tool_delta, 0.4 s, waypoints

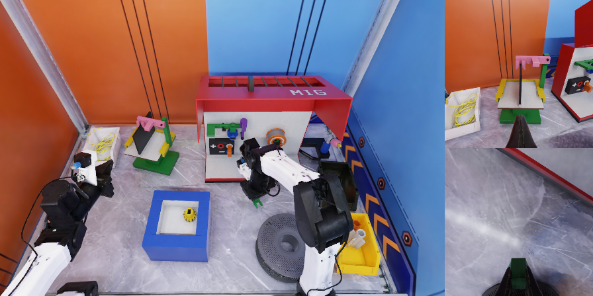R 119 804 466, 0 100 6, 88 -3 47, 15. L -329 616 463, 25 8 96, 97 1 -25, 0. Camera 873, 0 76 65, 100 0 0

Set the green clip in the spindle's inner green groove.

R515523462489547513485
